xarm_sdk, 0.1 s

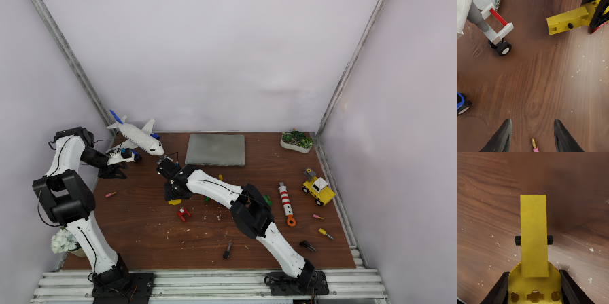R 308 164 79, 17 38 -91, 25 -91 -33, 50. L 381 365 151, 10 -50 -86, -98 -19 -1, 47. Camera -120 -53 896, 63 -1 -78, -1 -100 1
right.set_servo_cartesian([308.1, 164.4, 78.6, -159.9, -14.5, 10.2])
right.set_gripper_position(447)
left.set_servo_cartesian([381.4, 364.7, 150.7, -179.6, -30.7, -79.3])
left.set_gripper_position(418)

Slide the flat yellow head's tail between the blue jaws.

right.set_servo_cartesian([330.1, 163.6, 137.2, -144.3, -10.9, -0.7])
right.set_gripper_position(319)
left.set_gripper_position(412)
